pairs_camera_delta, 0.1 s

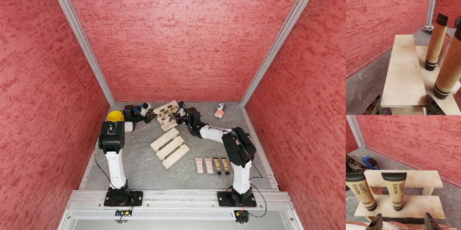R 24 -18 949, -56 -41 72, 81 -44 38, 50. L -136 -16 1008, 81 -29 51, 55 66 -52, 51. Camera 894, 1 -63 -78

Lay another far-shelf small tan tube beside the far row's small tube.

R: position x=-13 y=-9 z=-4 rotation rx=+2.0 ry=-0.7 rz=+1.3 grip=+1 | L: position x=+0 y=+0 z=+0 rotation rx=-0.1 ry=+0.1 rz=+0.0 grip=-8
